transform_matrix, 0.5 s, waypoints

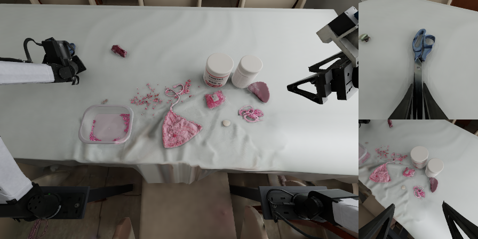R 305 -321 260, 49 38 -78, 60 -80 -1, 88. L 574 486 16, 68 44 -59, 54 -84 0, 17. Camera 80 -21 554, 37 1 -93, 0 -100 -1
right matrix: 0.634 0.596 0.493 0.305 0.459 -0.803 0.380 -0.321 0.623 -0.014 -0.782 0.260; gripper: 0.088
left matrix: 0.494 0.544 0.678 0.574 0.316 -0.839 0.443 0.486 0.810 -0.005 -0.586 0.016; gripper: 0.017

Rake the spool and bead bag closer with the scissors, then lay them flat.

right matrix: 0.634 0.595 0.494 0.305 0.459 -0.804 0.379 -0.321 0.622 -0.014 -0.783 0.261
left matrix: 0.489 0.556 0.672 0.572 0.320 -0.831 0.455 0.487 0.811 -0.008 -0.584 0.016; gripper: 0.000
